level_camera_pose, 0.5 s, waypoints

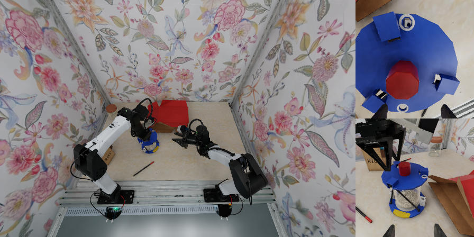R -17 701 416, -93 21 30, 31 0 95, 41. L -207 713 417, 10 99 9, 85 -4 -52, 56. Camera 881, 0 78 63, 100 0 0
R496675354407521530531500595041 L448678354510599509585496448056

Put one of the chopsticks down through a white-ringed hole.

R495675354407523529530502595040 L448673357511598518586500449056
